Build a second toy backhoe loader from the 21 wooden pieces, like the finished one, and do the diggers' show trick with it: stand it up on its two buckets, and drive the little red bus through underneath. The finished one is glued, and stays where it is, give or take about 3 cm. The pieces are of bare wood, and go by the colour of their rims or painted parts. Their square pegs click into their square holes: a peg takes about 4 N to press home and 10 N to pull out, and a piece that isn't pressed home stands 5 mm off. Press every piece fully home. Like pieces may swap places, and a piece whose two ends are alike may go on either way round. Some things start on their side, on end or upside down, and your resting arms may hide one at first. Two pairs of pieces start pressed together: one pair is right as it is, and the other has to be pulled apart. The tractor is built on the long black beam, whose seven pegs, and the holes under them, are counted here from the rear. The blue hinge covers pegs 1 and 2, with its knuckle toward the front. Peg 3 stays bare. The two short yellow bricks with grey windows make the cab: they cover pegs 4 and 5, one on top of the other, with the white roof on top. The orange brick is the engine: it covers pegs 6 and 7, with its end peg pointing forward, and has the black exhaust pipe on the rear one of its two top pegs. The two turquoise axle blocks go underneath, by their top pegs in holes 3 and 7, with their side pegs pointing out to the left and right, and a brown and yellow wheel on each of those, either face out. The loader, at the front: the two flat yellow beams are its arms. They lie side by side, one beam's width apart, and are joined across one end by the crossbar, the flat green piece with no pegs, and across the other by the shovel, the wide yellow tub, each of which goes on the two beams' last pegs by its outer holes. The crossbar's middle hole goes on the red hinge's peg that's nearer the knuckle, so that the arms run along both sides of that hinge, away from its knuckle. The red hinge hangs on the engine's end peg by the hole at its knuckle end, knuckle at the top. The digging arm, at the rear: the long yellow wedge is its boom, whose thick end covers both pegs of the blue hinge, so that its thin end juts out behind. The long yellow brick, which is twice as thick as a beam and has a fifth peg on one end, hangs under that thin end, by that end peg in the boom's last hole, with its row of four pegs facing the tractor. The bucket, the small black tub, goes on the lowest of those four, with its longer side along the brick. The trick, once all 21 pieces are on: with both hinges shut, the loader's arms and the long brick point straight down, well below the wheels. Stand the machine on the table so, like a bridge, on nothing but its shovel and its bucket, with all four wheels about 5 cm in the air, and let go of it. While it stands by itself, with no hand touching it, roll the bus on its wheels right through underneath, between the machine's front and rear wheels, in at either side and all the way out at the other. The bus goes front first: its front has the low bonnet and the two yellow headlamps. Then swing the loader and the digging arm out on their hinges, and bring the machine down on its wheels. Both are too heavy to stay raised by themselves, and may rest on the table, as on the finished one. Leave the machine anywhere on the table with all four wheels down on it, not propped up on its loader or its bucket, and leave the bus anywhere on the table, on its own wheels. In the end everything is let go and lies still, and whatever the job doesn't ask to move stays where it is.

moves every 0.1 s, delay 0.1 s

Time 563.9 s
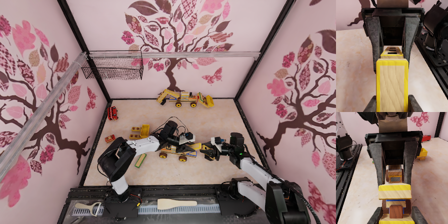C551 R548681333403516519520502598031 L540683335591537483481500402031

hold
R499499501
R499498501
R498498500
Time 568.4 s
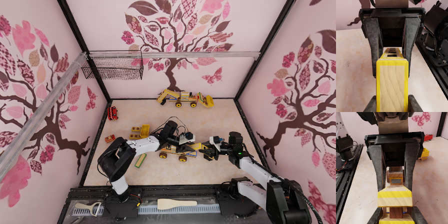C551 R547681333403517518519503598031 L540683335591537483482499402031

R498495500503499501490
R495489499505499501490 L501501499
R493484499507498501490 L501503498
R493487499506498501490 L501505496500501501490
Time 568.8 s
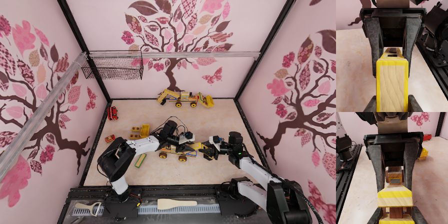C551 R546680334404517520520502598031 L540683336592536483482498402031

R494491498504497502490 L502508496
R495490498504496503490 L503511495500501503490
R495488497506495503490 L503513494500501504490
R494486497508494503490 L503516492499501505490
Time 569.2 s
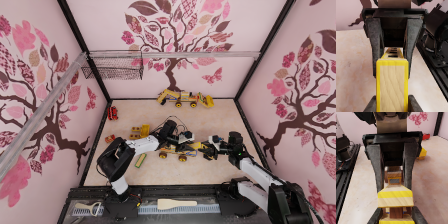C551 R546680334404518520521503598031 L539682336592536483482498402031

R494483496509493504490 L503519491498501506490
R494483496509493504490 L503519491498501506490
R494483496509493504490 L503519491498501505490
R494484496509493504490 L503519491499501505490
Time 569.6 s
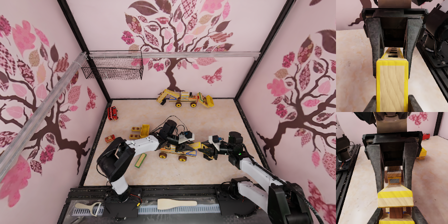C551 R546680334404518520521503598031 L539682336592536482482498402031

R494483496509493504490 L503519491499501505490
R494483496509493504490 L503519491499501505490
R494483496509493504490 L503519491499501505490
R494483496509493504490 L503519491499501505490
R494483496509493504490 L503519491499501505490
R494483496509493504490 L503519491499501505490
R494483496509493504490 L503519491499501505490
R495487497508494503490 L503514494500501504490
R496489498506495503490 L503510496501500502490
R496491498505496502490 L503507497
R497492498505497502490 L503504498502500501490
R497494499504497502490 L503502500502500500490
R499496498504497502490 L502503499
R502498498504497502490 L502504499
R503500497503497501490 L502505499
R503500497503497501490 L502505499
R502500496502497502490 L502505499
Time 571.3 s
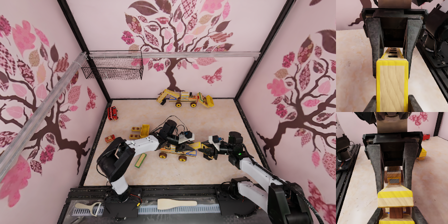C551 R546680334404518520521501598031 L539682336592536482482498402031

R502500497501498502490 L502505500
R501500497 L502505500
R501500497 L501505500
R501500497 L501505500
R501501497 L501505500
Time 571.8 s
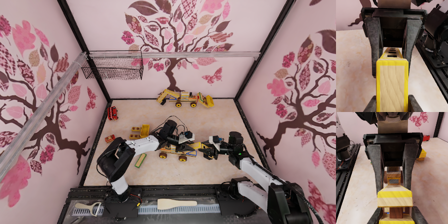C551 R546679334404517520520500598031 L540682335592536482482498402031

R500501497 L501505500
R500501497 L500505501
R500501498 L500505501
R499501498 L500505501
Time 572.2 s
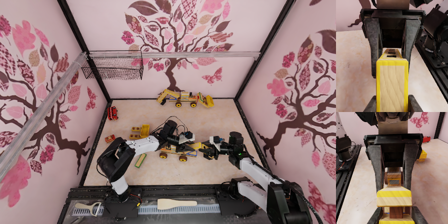C551 R546679334403516519520500598031 L540682335592535482482499402031

R499500498 L500504501
L500504502
L499503502
L499503502
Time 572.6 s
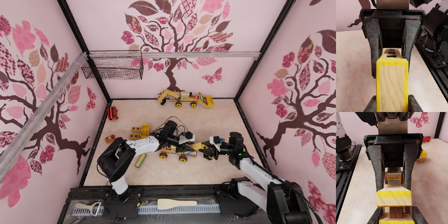C551 R546680334403516519520500598031 L540683335592535482481499402031

L499503502
L499503501
L499503501
L499502501
L499502501
L499502501
L499502501
L499502501
R502493501503499499490 L499502501
R504486502506499499490 L499502501
R504489502504499499490
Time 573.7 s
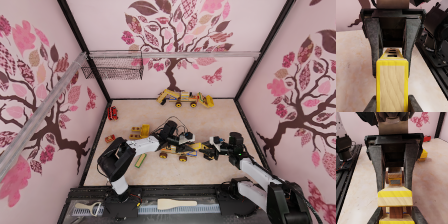C551 R547680333403517519519500598031 L540683335592536483481500402031

R503494501502499499490
R503499501501500499490 L498501502
R503502500499500500490 L498501501
R503503500498501500490
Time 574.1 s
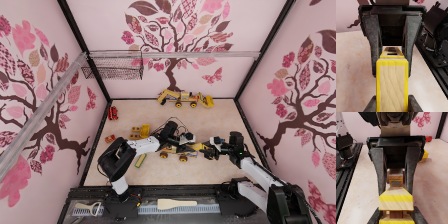C551 R547679333403517518518498598031 L541683335592536482481501402031

R503502501
R503502501
R502502500
R501502500
R501502500
R501502500
hold
R501501500
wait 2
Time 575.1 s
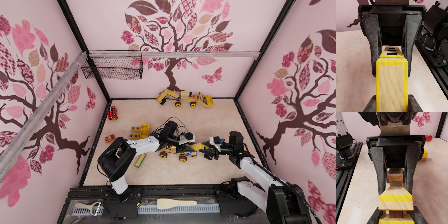C551 R547679333403517518518499598031 L541683334592536482481501402031

hold
R500500501
hold
hold
